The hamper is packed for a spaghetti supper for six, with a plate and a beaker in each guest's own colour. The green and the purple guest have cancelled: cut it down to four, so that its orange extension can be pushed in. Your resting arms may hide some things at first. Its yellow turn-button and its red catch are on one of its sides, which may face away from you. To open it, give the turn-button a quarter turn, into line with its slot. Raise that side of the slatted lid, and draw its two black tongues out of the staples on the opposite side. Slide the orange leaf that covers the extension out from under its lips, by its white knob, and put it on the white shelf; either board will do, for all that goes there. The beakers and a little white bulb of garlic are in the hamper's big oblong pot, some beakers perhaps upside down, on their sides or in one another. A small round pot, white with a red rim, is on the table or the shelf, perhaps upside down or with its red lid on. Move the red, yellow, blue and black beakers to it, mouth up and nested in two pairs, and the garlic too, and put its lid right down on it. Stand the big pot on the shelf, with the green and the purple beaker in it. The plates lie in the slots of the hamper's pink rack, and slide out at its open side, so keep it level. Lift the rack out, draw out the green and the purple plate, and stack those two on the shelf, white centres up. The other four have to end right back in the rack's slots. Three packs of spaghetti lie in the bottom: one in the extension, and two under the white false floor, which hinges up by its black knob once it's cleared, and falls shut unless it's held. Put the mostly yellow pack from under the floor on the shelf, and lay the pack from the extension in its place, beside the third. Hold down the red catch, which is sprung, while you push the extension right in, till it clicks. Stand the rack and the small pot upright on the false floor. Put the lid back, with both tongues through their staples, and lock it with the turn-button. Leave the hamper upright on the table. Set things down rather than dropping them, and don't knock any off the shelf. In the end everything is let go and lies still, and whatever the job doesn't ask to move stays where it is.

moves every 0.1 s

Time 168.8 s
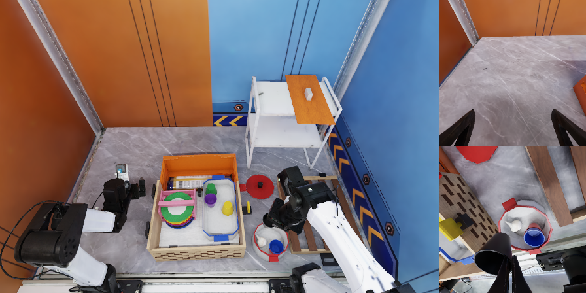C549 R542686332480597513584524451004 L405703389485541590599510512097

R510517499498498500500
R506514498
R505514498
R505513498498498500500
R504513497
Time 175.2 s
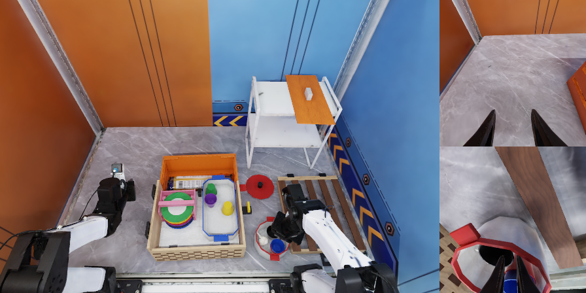C549 R549711332483598510584520449015 L404697384485546588599510512045

R499485499510500502500 L504478475489502502500
R499485495507500501500 L509478476489504503500
R500484492505499501500 L512476475490506504500
R500488493503500501500 L509482480491505504500
R499482502505500501500 L518481480490510506500
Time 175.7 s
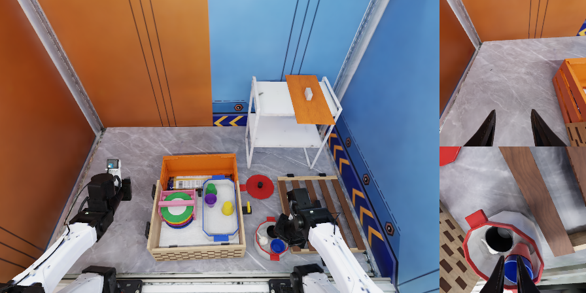C549 R549705330482596520584525451015 L408682376489549586599513506044

R497474511507499501500 L530480479489515507500
R497475514507499501500 L540480479489520508500
R498478515507500501500 L542482480490521508500
R498487510505500501500 L527495484491515506500
R498490507504500501500 L527504484488515507500
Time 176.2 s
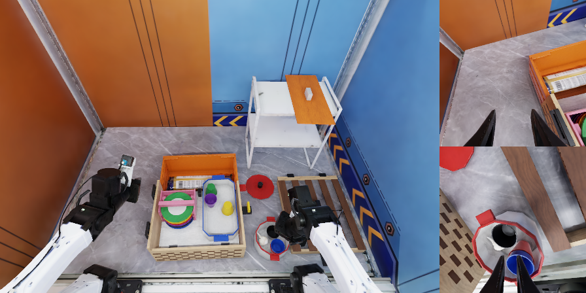C549 R549702331482596522584526452015 L422674371504556583596520482044

R498490508505500501500 L531506483487517507500
R498490508505500501500 L541501483487521507500
R498490508505500501500 L545500482488523507500
R498492507504499501500 L544501481487522507500
R499496505 L543503480486522508500
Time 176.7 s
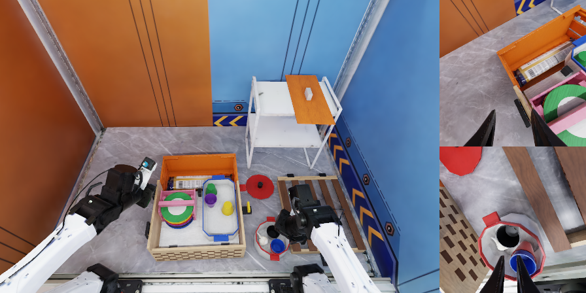C549 R549699333482595525583528453015 L439674365520567572586523455044

R499499503 L528502485490516506500
R499499502 L528503485490515505500
R499499502 L531504484489517506500
R499499502 L528503487491514505500
R499499502 L532504487491516505500
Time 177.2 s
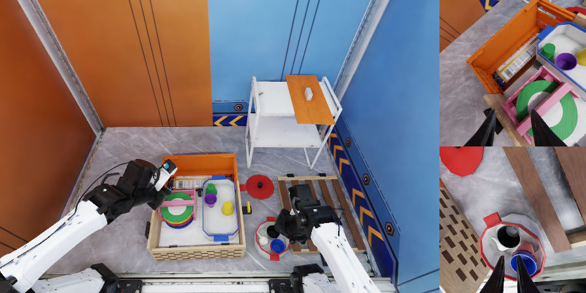C549 R549699333482595526583529453015 L452675361529576559574522436044

L533506486490516505500
L529504489491514505500
L532506490491515505500
L533508489491516505500
L531507490492515505500
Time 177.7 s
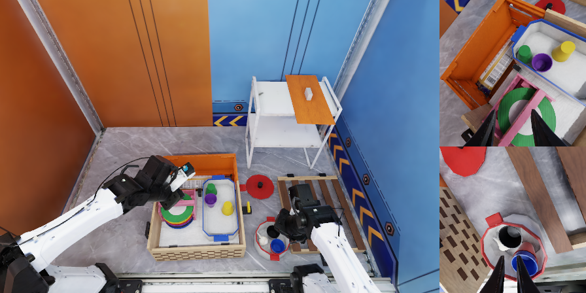C549 R548699333481595526584529454015 L465677359534582546559519422044

L534510490491515505500
L535511490491515506500
L530509492492513505500
L530512491491513505500
L528512491491513505500
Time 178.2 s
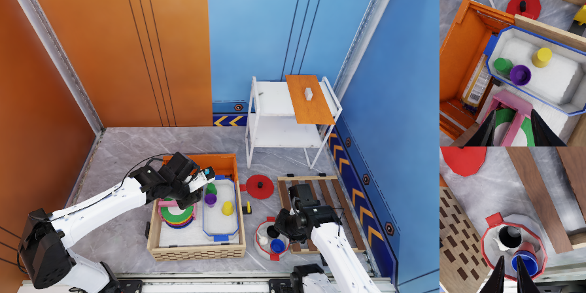C549 R548699333481595526584529454015 L477681358536587534546516413044

L530512492491513506500
L530513492491513506500
L525513492492511506500
L521512492492510506500
L517511492493509505500
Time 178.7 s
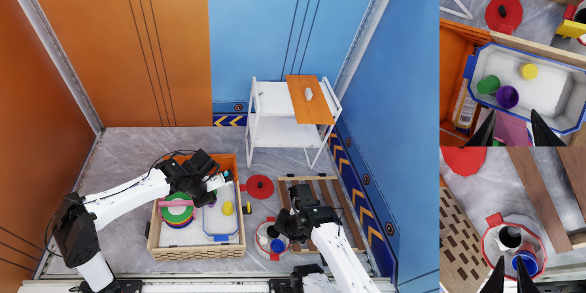C549 R548699333481595526584529454015 L491685358535591523532511406044

L516510492493508505500
L514509492493508505500
L514508492494507505500
L512508492494506504500
L509508491494506504500
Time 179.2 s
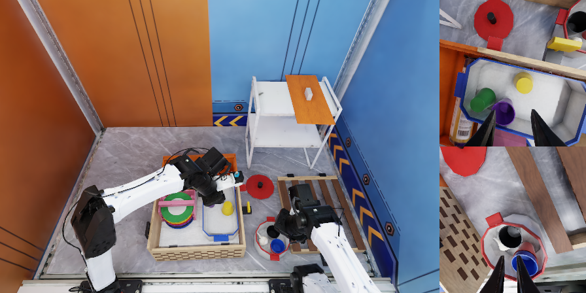C549 R548699333481595526584529454015 L497687358534592518525510404044

L505507492494505503500
L504506492495504503500
L505506492495504503500
L505506492495504503500
L506506493496504503500
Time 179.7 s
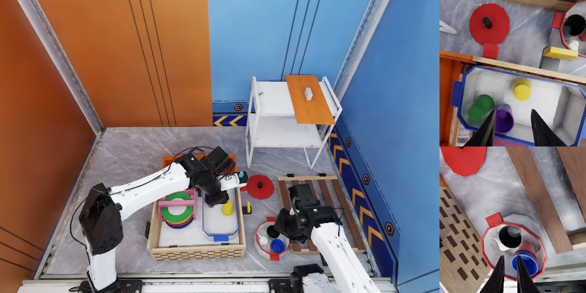C549 R548699333481595526584529454015 L501688359535593515521508403044

L505506493496504503500
L504505494496503502500
L502504493496502502500
L500504493496502503500
L499504493496502503500
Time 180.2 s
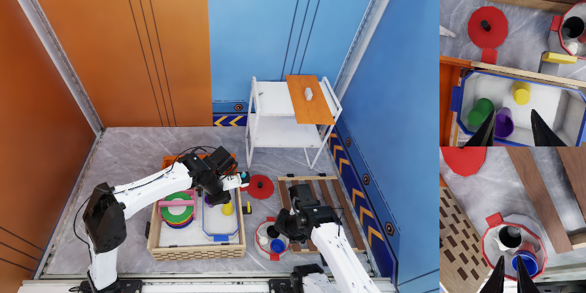C549 R548699333481595526584529454015 L503688359535593515520508402044

L499504493496502503500
L498505492496502503500
L498506492496502503500
L498505493497501502500
L498503495497501501500
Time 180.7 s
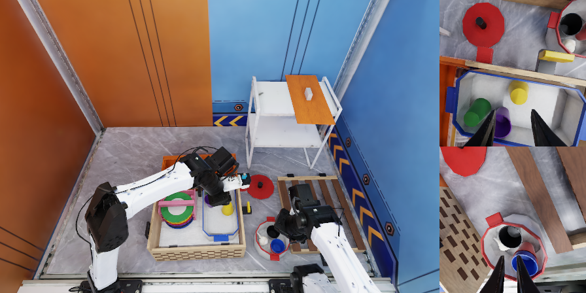C549 R548699333481595526584529454015 L503689357533594512519506402044

L499501497
hold
hold
hold
hold
L503508501500500501507
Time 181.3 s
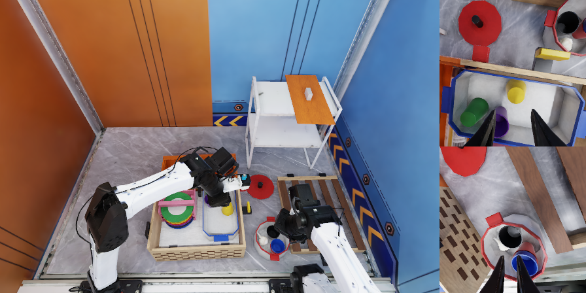C549 R548699333481595526584529454015 L502689356533594510518504402045

L506516500498500503507
L507521500498500504500
L507522499498500504500
L504518498498500503500
L503514501499499502500
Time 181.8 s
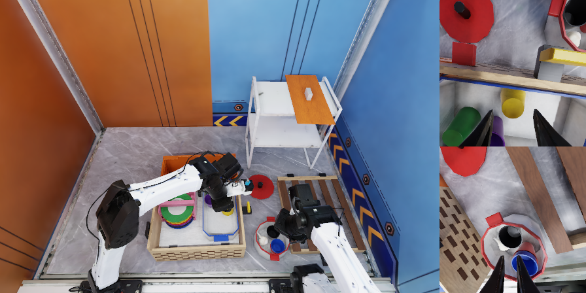C549 R548699333481595526584529454015 L504697356528596506516501401050

L502508502
L503507502500499501500
L504507502
L504506502
L503507502500499501500
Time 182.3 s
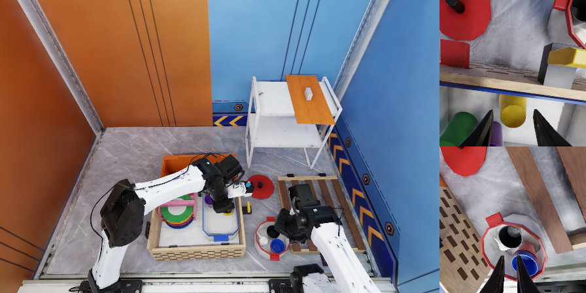C549 R548699333481595526584529454015 L504700356526596504516500401050

L503508502
L503507502
L502506501500499501500
L502506501
L502504501
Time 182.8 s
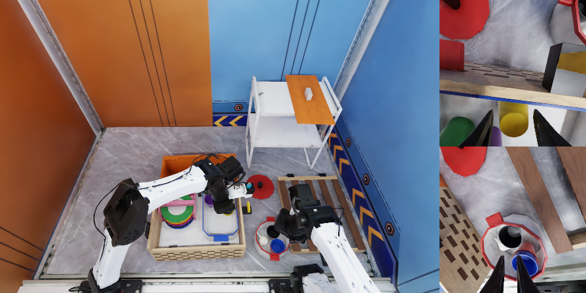C549 R548699333481595526584529454015 L505703356525597503516499401050

L502503501
L502502501
L502502501
L502502501
L502502501
L501501501
hold
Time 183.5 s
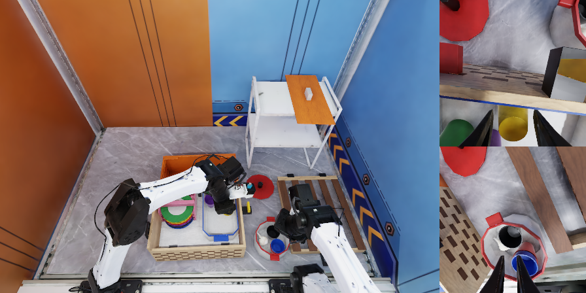C549 R548699333481595526584529454015 L505703356525597504516499401050

hold
hold
hold
hold
hold
L499501499499500501495
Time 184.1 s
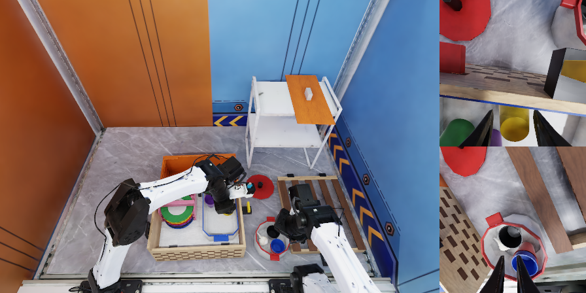C549 R548699333481595526584529454015 L505703356525597505517500401049

L499501499499500501495
L499501499499500501495
L499500499499500501495
L500499499500500500495
L500498500500500500495
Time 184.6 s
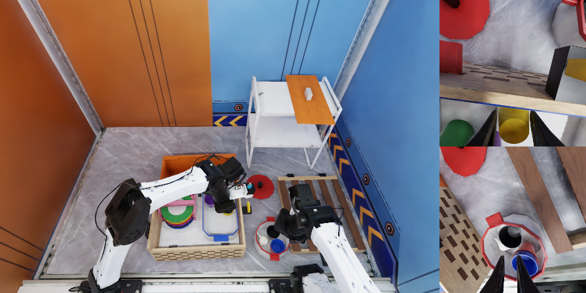C549 R548699333481595526584529454015 L505704356524597504517500401041

L500498500500500500495
L500498500500500500495
L500499500500500500495
L500499500500500500508
hold
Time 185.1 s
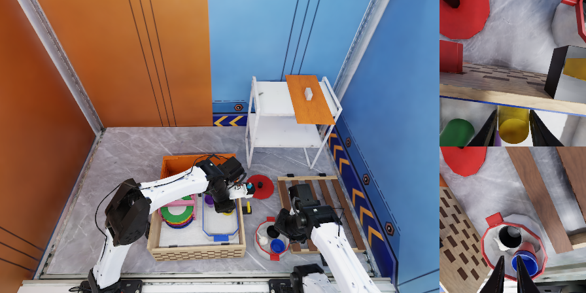C549 R548699333481595526584529454015 L505704356524597504517500401040

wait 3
L501489501502500498500
L501479501503500496500
L501469501505500493500
L501459501507500491500
L502449501508500489500
L501447500508500489500
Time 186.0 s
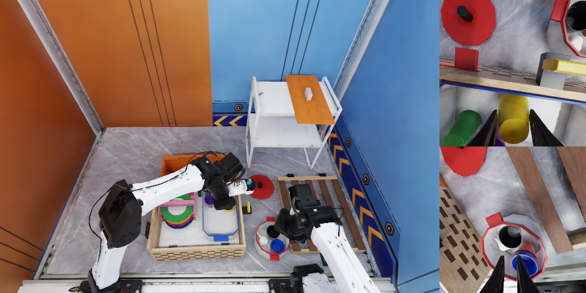C549 R548699333481595526584529454015 L506695357530595508517503402040

L505449499504500484500
L509451498499501479500
R492493501501499506505 L508451498494500474500
R484486503503497513505 L504452499491498472500
R478475506506497520500 L500455500490497472500
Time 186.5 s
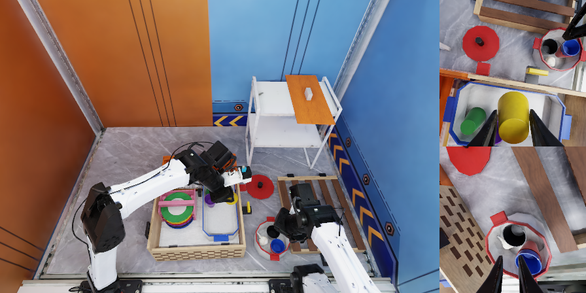C549 R547697334476593527582535454019 L507681357549587505519495402040

R475467508508496524500 L500457498489498472500
R473461511511495525500 L501457496489500472500
R472459513513494526500 L501456496490500472500
R472457515514494526500 L501455497490500472500
R473455517515495527500 L500453496491500471500
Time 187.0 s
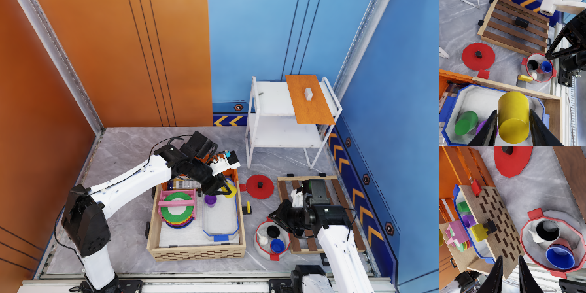C549 R539685338451579538568561460019 L505671358570571496521474406040

R473452518516495527500 L500452496491501471500
R473451517516495528500 L499451496491501471500
R474449517516495527500 L499450497492501471500
R475448517516496527500 L498450496492501471500
R476447516516496527500 L496449496493502471500
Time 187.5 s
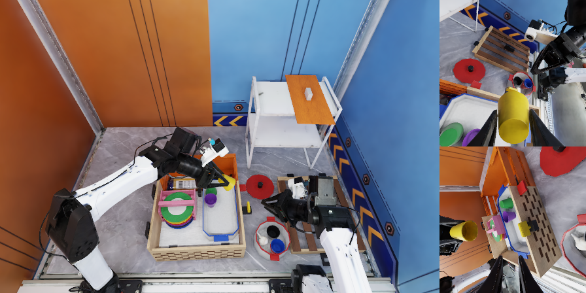C549 R532670344431554547547584472019 L503660359587549491517454413040

R477446515516496527500 L496447496494502471500
R477448514516495527500 L495446496494502470500
R478452513515495526500 L494445494495502471500
R478454511514495525500 L493449494496502473500
R481455509515496523500 L493453495498501476500
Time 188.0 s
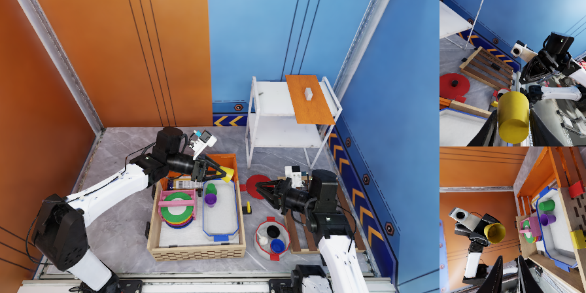C549 R525655350419524553519597486019 L501650359597523490506438421040

R485459507514496519500 L492459495500501480500
R487464505513497517500 L492469494502501485500
R489468504513498515500 L492476494503501489500
R490474503511499513500 L492482493504501491500
R493478503510500511500 L492485493504501493500
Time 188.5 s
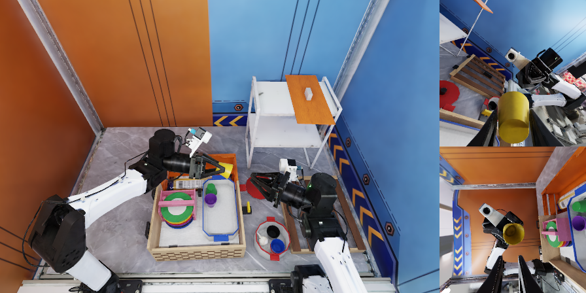C549 R521645352415504552502600495019 L501646360599511490500433426040

R496482504509501508500 L492486494505501494500
R496491503506500506500 L492485494506501495500
R496498502504500504500 L492485494507501495500
R494503500502499503500 L493487494507501496500
R494505500502499502500 L493487493507501496500
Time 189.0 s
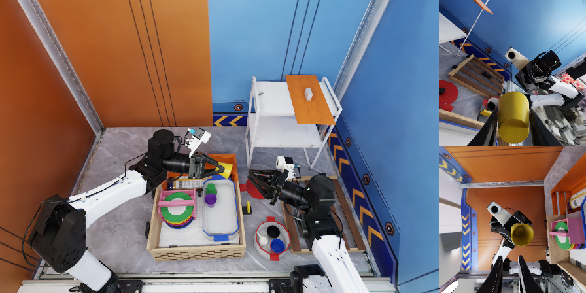C549 R518643353414496550495600498019 L500645360599510490500432427040

R496503500 L493487493507501496500
R498502501503500501500 L494488494506501496500
R500500501503501501500 L496491497505501497500
R500501500503501500500 L499497499503500498500
R500501500504501500500
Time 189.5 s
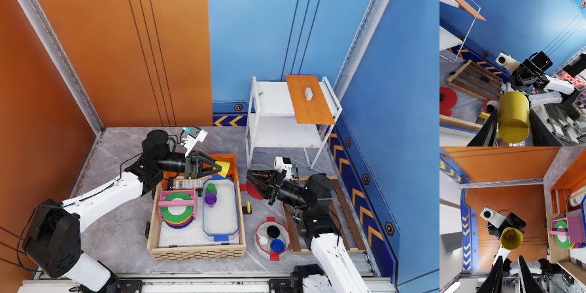C549 R518644353413497550494600496019 L499641358599506490496437423040

R500501500504501500500 L500503501
R500500500503501500500
hold
R500498500
hold
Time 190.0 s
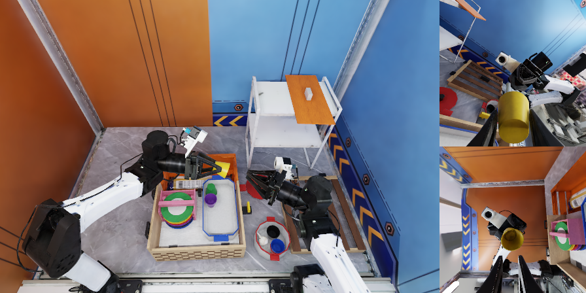C549 R518644353414496550494600498019 L499642358599506490496437423040

hold
hold
hold
R494497504500501501500
R487493510499502502500
R482491511
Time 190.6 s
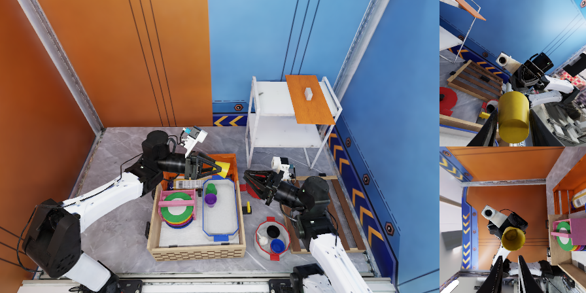C549 R515644353413495550493600499019 L499642358599506490496437423040

R483487512499501502500
R486483512
R487480510502502502500
R487479507503502502500
R489481506503501501500
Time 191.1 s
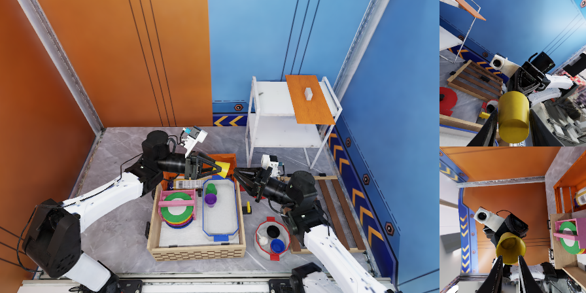C549 R508644356413497549493600495019 L499642358599506490496437423040

R493483506503502501500
R495484506503502501500
R494486505
R494486504
R493485503502499501500
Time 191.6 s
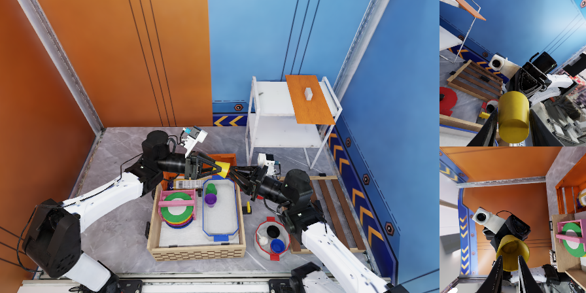C549 R505643356413497550493600495019 L499642358599506490496437423040

R493485501503498501500
R494485501502498501500
R496486501503498501500
R498485502503499501500
R499486502
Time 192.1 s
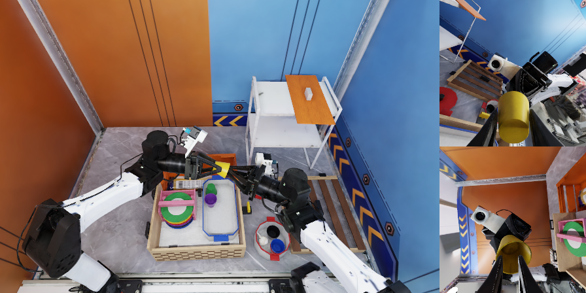C549 R504643356413497549494600495019 L499642358599506490496437423040

R499486501503499501500
R499486501503499501500
R499487501503499501500
R500487500503500501500 L501501499
R500488499503500501500 L502502499
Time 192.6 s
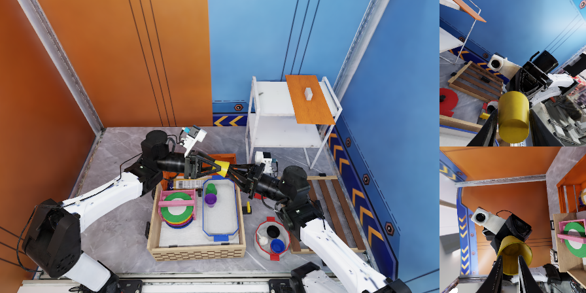C549 R503642357413498549494600494019 L498641358599506490496437422040

R500489499503500501500 L501502498
R500490499504500502500 L501503499
R500490498504500502500 L501503500
R501491498504500502500 L501503500
R501491498504500502500 L501503500
R501491499504500502500 L501503500
R500491499504500502500 L501503500
R500492499503500501500 L500503500
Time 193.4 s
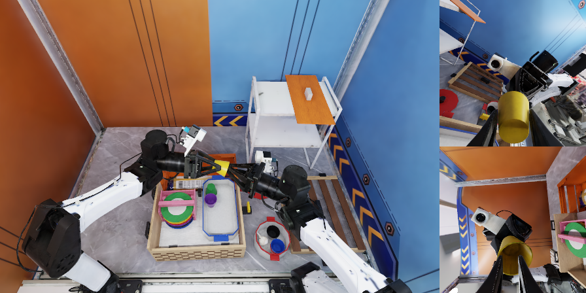C549 R503641357413497549494600494019 L498641358599505490495438422040

R500493499503500501500 L500504500
R501494499 L500505500
R500494499 L500505500
R500494499 L501505500
R500495499 L501505500
R500495499 L501505500
R500495499 L501505500
R500495499 L500505500
R500495499 L500505500
R500495499 L500504500
R500495499 L500504500
R500495499 L500504501
R500496499 L500504501
R500496499 L500504501
R500497499 L500504501
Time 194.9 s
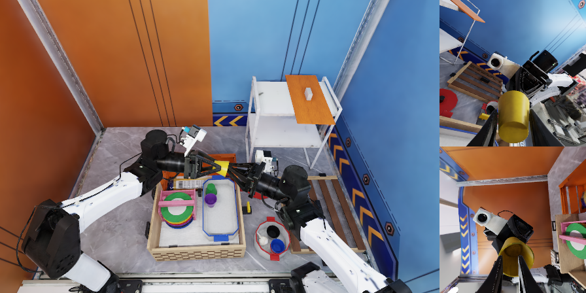C549 R503640357413496549493600496019 L498641358599505490495438422040

R500497499 L500504501
R500497499 L500504501
R500498499 L500504502
R500498499 L500504502
R500499500500499500495 L499504503
R500499500500499500495 L499504503
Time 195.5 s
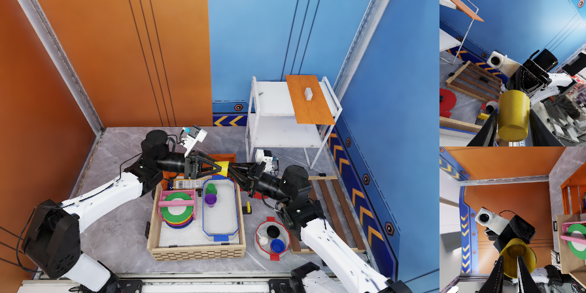C549 R503639357413495549493600497016 L498641357599505489495437422040

R500501500500499500494 L499504503
R500503500499499500495 L499504504
R500504500499499500495 L499503504
R499506500498499499495 L499503504
R499508500496499499495 L500501504
